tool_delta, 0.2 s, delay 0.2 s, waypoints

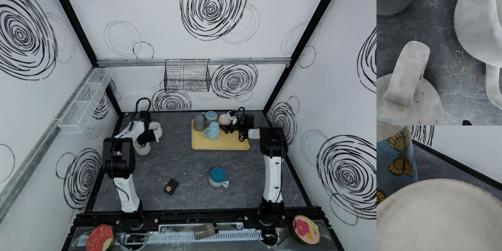R 264 829 731, -69 34 64, 68 1 73, 95. L -253 799 547, -10 96 25, 93 0 38, 40. Camera 875, 0 76 65, 100 0 0

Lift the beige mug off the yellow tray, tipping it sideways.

R504507502497501500500 L509501465497501500499
